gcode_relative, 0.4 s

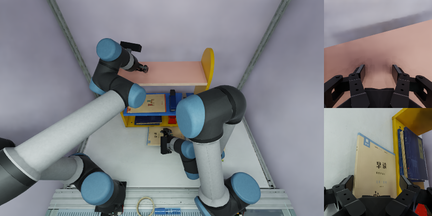R 309 39 61, 56 47 -68, 77 0 64, 84. L 519 153 438, 64 -23 -73, -34 -94 0, 50. Camera -133 32 898, 64 1 -77, 0 -100 -1

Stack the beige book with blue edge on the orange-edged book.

T1 G91 G1 X-2.7 Y-0.5 Z9.2 A-0.1 B-12.4 C0.2 S84.0
T2 G91 G1 X0.0 Y0.0 Z0.0 A0.0 B0.0 C0.0 S50.4
